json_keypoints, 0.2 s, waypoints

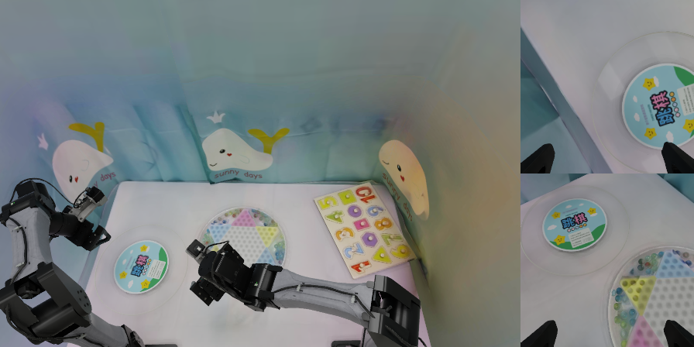R 190 115 162, 44 58 -69, 80 -61 0, 92. L 314 451 152, 30 -21 -93, -54 -84 2, 92. Camera -81 -38 984, 57 1 -82, -1 -100 -2
{"right": {"points": [136.9, 45.9, 244.3, 145.1, 149.2, 162.0, 234.2, 81.4, 161.8]}, "left": {"points": [278.1, 476.0, 263.3, 284.0, 403.3, 152.8, 344.0, 497.8, 150.5]}}

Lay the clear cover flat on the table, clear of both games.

{"right": {"points": [132.7, 36.3, 240.2, 136.8, 136.1, 153.3, 226.4, 69.0, 152.6]}, "left": {"points": [270.8, 474.0, 276.2, 279.7, 406.8, 162.4, 339.7, 501.3, 166.5]}}
